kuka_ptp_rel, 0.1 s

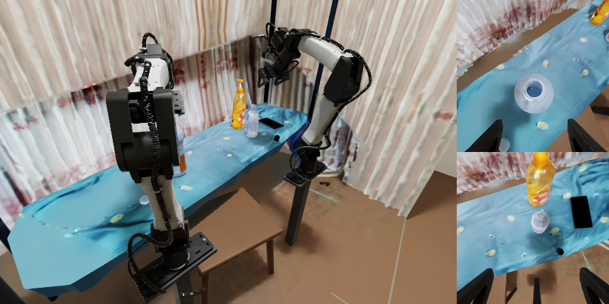R joints -11 72 90 -72 -2 0, 291 -362 762, 58 -8 -81, -18 -98 -3, 93. L joints -30 76 83 -54 1 1, 310 130 740, 58 -35 -74, -51 -86 0, 71. Camera -357 444 1017, 64 -57 -52, -66 -75 0

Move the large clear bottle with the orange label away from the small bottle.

R: GRIP(93.8)
L: PTP_REL {A1 -0.01, A2 -0.08, A3 -0.13, A4 0.11, A5 0.00, A6 0.00}
L: GRIP(70.0)
